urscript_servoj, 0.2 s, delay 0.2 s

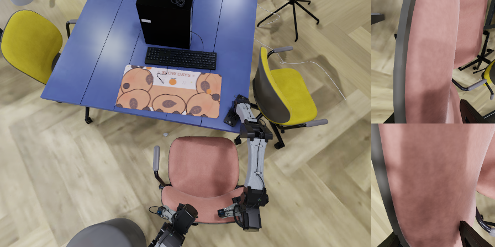R joints 116 139 124 -60 -4 75, -242 79 50, -17 21 -96, 64 -72 -27, 66. L joints -98 53 28 -44 0 -111, -26 206 50, -4 -35 -93, 23 -91 33, 65. Camera 9 154 1074, 18 -30 -94, -86 -51 0
servoj([2.0193, 2.4248, 2.1621, -1.0390, -0.0629, 1.3020]) # right
rq_move(72) # right
servoj([-1.7090, 0.9276, 0.4934, -0.7742, -0.0033, -1.9355]) # left
rq_move(76) # left

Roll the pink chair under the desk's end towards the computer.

servoj([2.0275, 2.4310, 2.1532, -1.0557, -0.0696, 1.3032]) # right
rq_move(79) # right
servoj([-1.6991, 0.9180, 0.4949, -0.7778, 0.0034, -1.9273]) # left
rq_move(101) # left
